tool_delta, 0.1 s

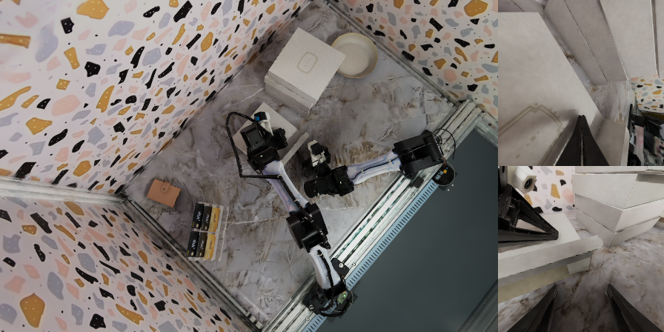R 215 1137 254, -43 36 82, 88 -1 47, 69. L 124 1107 307, 51 60 61, 70 -70 10, 0. Camera 1164, 0 99 16, 100 0 0

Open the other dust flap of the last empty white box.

R501499504500500501501 L498492504505500499500
